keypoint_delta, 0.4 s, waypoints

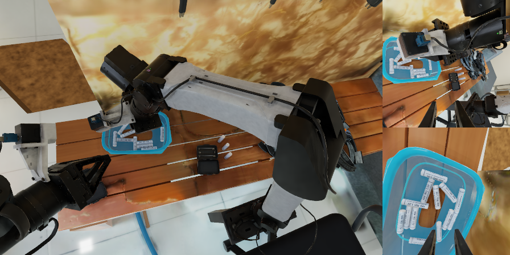R -64 539 239, -25 96 10, -39 -19 90, 25. L -107 423 98, 56 45 69, 70 -70 -11, 24. Camera 615, 15 91 39, 99 -16 0

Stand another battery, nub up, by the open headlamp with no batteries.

R487505501509501492504506481 L500500500503497499497503500
